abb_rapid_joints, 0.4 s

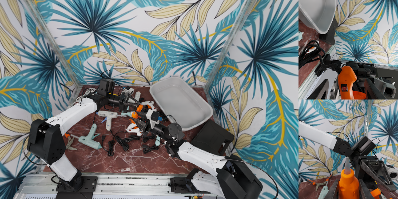R joints 42 71 29 60 -23 3, 239 -6 323, 39 88 28, 90 -42 5, 30. L joints -22 101 82 -20 73 -53, 328 -3 277, -15 -97 -19, 1 -19 98, 53. Camera -65 -66 832, 62 -1 -78, 1 -100 1
T_ROB_R: MoveAbsJ [41.7,71.4,29.1,60.0,-23.2,3.4], vmax, fine, tool0;
T_ROB_R: g_MoveTo 30.1;
T_ROB_L: MoveAbsJ [-21.8,101.3,81.6,-19.9,73.1,-52.9], vmax, fine, tool0;
T_ROB_L: g_MoveTo 52.8;

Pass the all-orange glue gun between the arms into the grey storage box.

T_ROB_R: MoveAbsJ [29.7,56.8,41.7,14.0,-20.2,-0.5], vmax, fine, tool0;
T_ROB_R: g_MoveTo 0.0;
T_ROB_L: MoveAbsJ [-11.3,91.9,77.8,-44.2,63.2,-30.6], vmax, fine, tool0;
T_ROB_L: g_MoveTo 53.7;
